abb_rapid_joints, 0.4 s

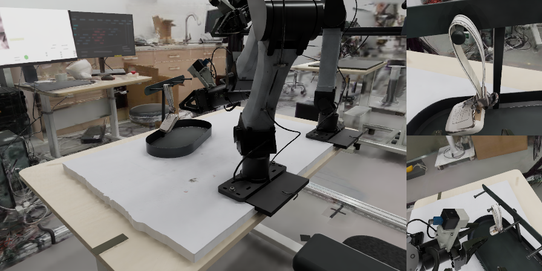R joints 15 91 95 -57 -63 -33, 305 8 335, 4 93 -37, 95 -14 -26, 33. L joints -40 62 18 10 -56 -24, 284 175 130, 89 34 -31, 33 -94 -9, 43. Camera -306 743 327, 64 -69 -34, -74 -68 0
T_ROB_R: MoveAbsJ [15.1,91.1,95.0,-56.6,-62.6,-33.0], vmax, fine, tool0;
T_ROB_R: g_MoveTo 33.3;
T_ROB_L: MoveAbsJ [-39.9,62.0,18.2,9.8,-56.4,-23.8], vmax, fine, tool0;
T_ROB_L: g_MoveTo 43.2;

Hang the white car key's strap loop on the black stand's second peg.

T_ROB_R: g_MoveTo 34.1;
T_ROB_L: MoveAbsJ [-46.2,56.3,22.2,-2.4,-63.1,-32.4], vmax, fine, tool0;
T_ROB_L: g_MoveTo 44.3;
